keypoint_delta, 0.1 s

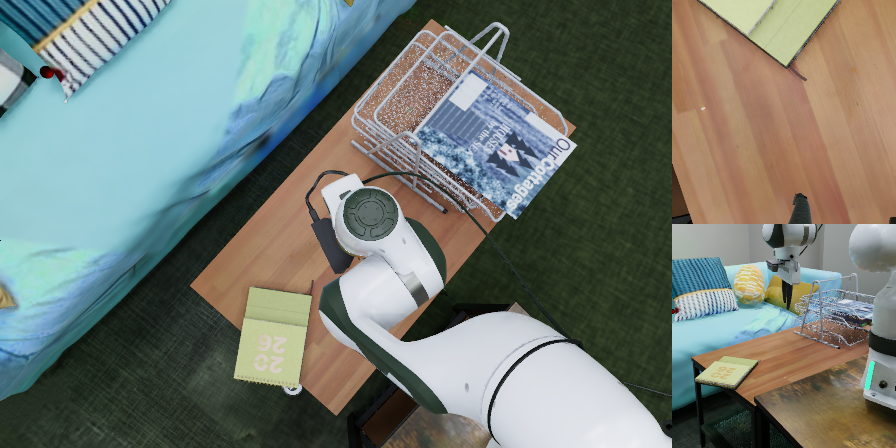R 33 935 114, -2 100 3, -45 -3 89, 46. Camera 1168, -1 99 16, 100 1 0

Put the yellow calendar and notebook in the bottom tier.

R443518419536500534481498500
